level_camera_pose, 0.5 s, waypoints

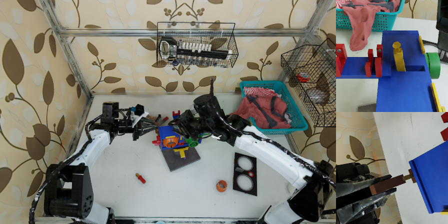R 11 614 429, -74 56 36, 49 83 -27, 29. L -65 653 460, 96 24 17, 18 -1 -98, 10. Camera 893, -1 78 63, 100 2 0
R503653357426556536549583473029 L484663365596524517518499402010

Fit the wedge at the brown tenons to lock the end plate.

L484665365596524517518500402007
